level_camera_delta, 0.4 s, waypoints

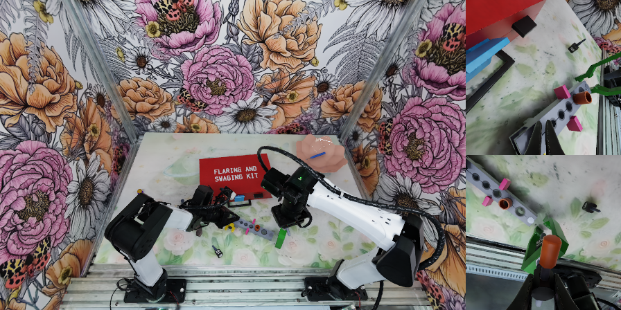R 184 706 303, 4 100 -2, 95 -3 31, 22. L 19 833 381, 85 51 12, 44 -57 -70, 4. Camera 881, 1 76 65, 100 -1 0

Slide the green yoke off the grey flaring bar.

R498499501501500501489 L490517493494497507499
